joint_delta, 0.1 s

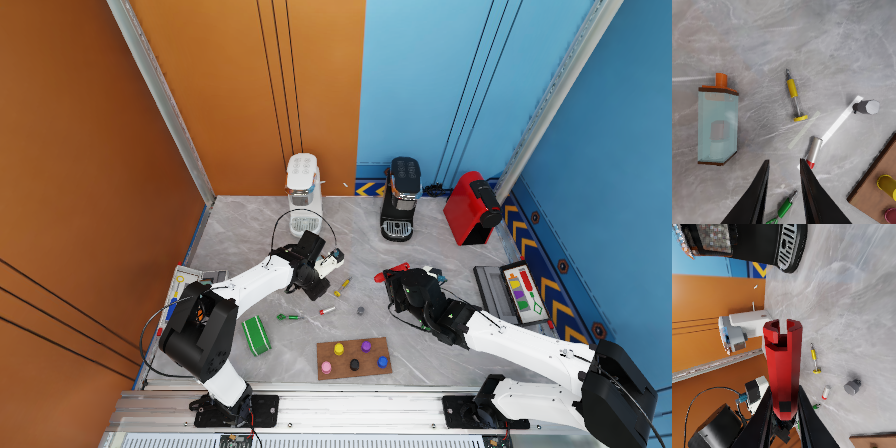R joints 47 70 38 1 18 102, 292 -77 163, 79 37 -50, -45 -21 -87, 24. L joints -29 94 62 -36 8 21, 309 110 74, 24 -29 -93, -78 -62 -1, 32. Camera -123 59 877, 64 1 -76, 1 -100 0

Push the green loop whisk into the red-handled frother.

R500500500500500500476 L540439483452575662501
